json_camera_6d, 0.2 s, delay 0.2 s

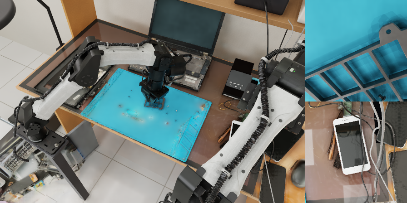R 291 28 617, 23 23 95, 85 42 -31, 94. L -6 -2 988, -14 64 75, 75 57 -35, 21. Camera 809, 0 -61 -79
{"right": {"position": [0.291, 0.028, 0.617], "rotation": [0.471, -0.877, 0.098, 0.851, 0.422, -0.312], "gripper": 0.094}, "left": {"position": [-0.006, -0.002, 0.988], "rotation": [0.649, -0.515, 0.559, 0.748, 0.567, -0.346], "gripper": 0.021}}

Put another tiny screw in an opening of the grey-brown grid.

{"right": {"position": [0.291, 0.028, 0.617], "rotation": [0.471, -0.877, 0.097, 0.851, 0.423, -0.312], "gripper": 0.094}, "left": {"position": [-0.013, -0.037, 0.958], "rotation": [0.766, -0.463, 0.447, 0.639, 0.632, -0.439], "gripper": 0.022}}
